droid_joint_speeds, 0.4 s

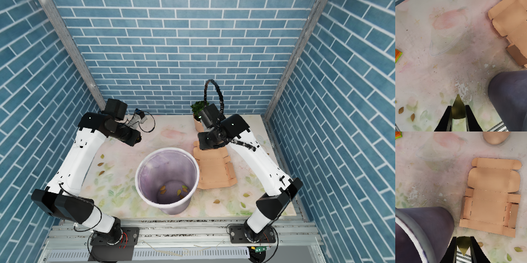R joints 37 94 112 -81 1 24, 294 -91 293, 37 26 -89, 24 -95 -17, 15. L joints -12 89 104 -78 8 16, 335 208 280, 40 -23 -89, -51 -86 -1, 15. Camera -125 -45 883, 64 -2 -77, -1 -100 2

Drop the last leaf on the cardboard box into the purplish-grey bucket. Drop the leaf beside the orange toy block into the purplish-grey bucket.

[0.27, -0.12, 0.06, 0.01, 0.00, -0.17, 1.00, -0.28, -0.27, 0.03, -0.11, 0.05, -0.17, 1.00]
